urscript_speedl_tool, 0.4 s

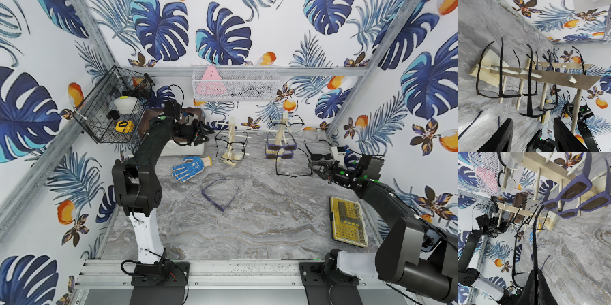R 335 584 401, -77 24 60, 40 91 14, 5. L -86 561 547, 80 51 31, 51 -86 9, 47. Camera 794, 0 78 62, 100 0 0

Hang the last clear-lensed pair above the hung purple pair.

speedl(in_tool([0.003, 0.001, 0.003, -0.01, 0.01, -0.01]), a=5) # right
rq_move(255) # right
speedl(in_tool([0.000, 0.000, 0.000, 0.00, 0.00, 0.00]), a=5) # left
rq_move(125) # left
